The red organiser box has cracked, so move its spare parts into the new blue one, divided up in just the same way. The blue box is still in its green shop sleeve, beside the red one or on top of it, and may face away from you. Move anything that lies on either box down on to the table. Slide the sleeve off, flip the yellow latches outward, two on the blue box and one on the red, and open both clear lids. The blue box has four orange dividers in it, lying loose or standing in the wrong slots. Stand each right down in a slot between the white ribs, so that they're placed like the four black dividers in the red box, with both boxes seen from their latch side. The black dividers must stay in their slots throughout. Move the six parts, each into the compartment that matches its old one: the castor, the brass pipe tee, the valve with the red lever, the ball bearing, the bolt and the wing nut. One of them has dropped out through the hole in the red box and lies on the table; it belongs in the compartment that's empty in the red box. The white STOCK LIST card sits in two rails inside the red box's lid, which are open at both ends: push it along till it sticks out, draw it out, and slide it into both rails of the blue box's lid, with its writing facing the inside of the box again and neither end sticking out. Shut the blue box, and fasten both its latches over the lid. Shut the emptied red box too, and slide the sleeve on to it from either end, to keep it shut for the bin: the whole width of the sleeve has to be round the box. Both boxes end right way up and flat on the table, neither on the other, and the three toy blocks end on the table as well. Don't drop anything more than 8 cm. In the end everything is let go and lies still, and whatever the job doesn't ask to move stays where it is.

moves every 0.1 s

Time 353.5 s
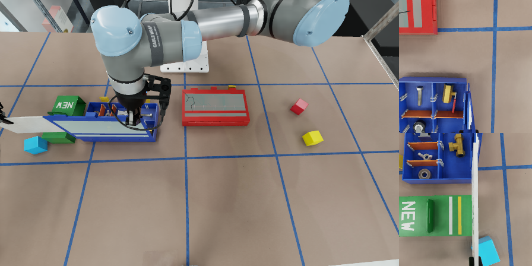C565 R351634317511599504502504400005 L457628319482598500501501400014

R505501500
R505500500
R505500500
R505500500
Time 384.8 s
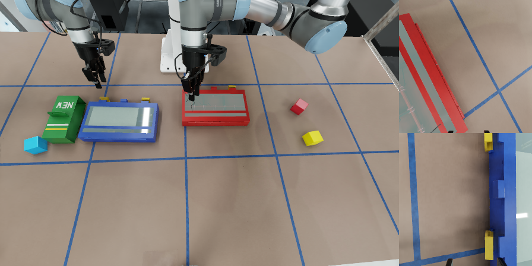C565 R401657378500594466501466406055 L504633347503592462456467417040

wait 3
L503506504500502499500
L512520517499507496500
L525540536499516492500
L541559559498527487500
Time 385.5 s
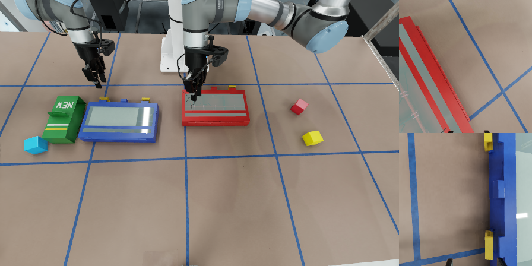C565 R401657378500594466501466406055 L507637350504592461450468419040

L559573580497537482500
L550560568498532484500
L561560579497537482500
L570554585497542480500
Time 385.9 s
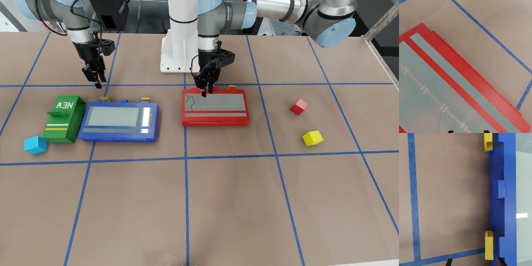C565 R401657378500594466501466406055 L520653368505591458426475438040

L580550593496547477500
L565536574497539482500
L566527571496539482500
L562517564496537483500
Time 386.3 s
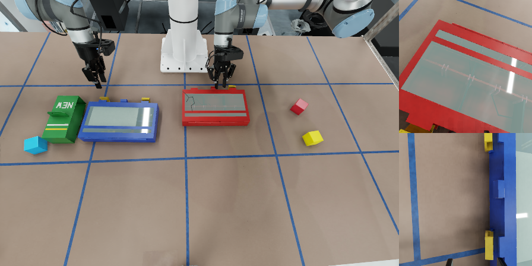C565 R401657378500594466501466406055 L537663387505589454406488468040

L557511557496535485500
L546506545497528488500
L531502530498520492500
L518500518499512495500
